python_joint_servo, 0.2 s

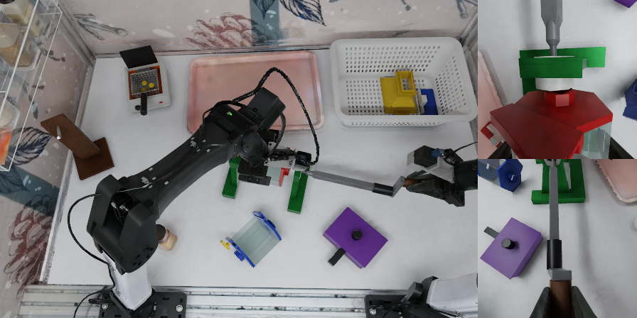R joints -25 91 66 -78 -41 -107, 254 -303 152, 13 67 -73, 97 -23 -4, 21. L joints -39 112 94 -58 9 64, 313 9 129, 8 -28 -96, -96 23 -15, 77. Camera -11 7 905, 40 8 -91, 2 -100 -8
right.servo_j([-0.440, 1.591, 1.149, -1.354, -0.722, -1.867])
right.gripper.move(0.021)
left.servo_j([-0.684, 1.949, 1.641, -1.010, 0.158, 1.114])
left.gripper.move(0.077)

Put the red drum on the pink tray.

right.servo_j([-0.442, 1.585, 1.170, -1.355, -0.776, -1.875])
right.gripper.move(0.010)
left.servo_j([-0.685, 1.945, 1.718, -1.091, 0.157, 1.113])
left.gripper.move(0.067)
